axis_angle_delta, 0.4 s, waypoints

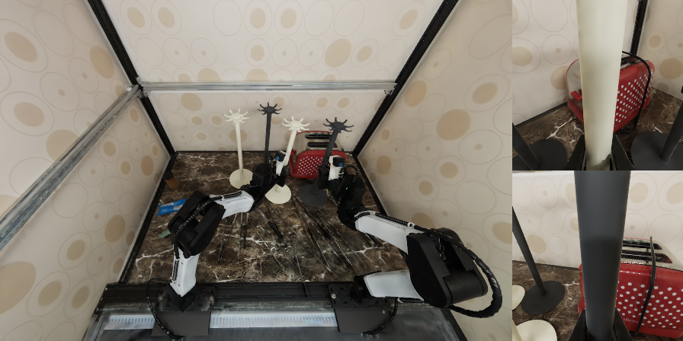R 433 -228 224, 98 18 -11, 18 -98 0, 18. L 458 -73 210, 76 -63 -13, -64 -77 0, 18. Camera -54 65 795, 64 -2 -77, -1 -100 1

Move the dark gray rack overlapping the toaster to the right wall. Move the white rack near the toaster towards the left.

right position: 0.1 0.0 2.4; rotation: 0.19 -0.98 -0.04 4.8; gripper: 0.0
left position: 0.0 0.2 3.8; rotation: -0.68 -0.73 0.08 6.2; gripper: 0.0
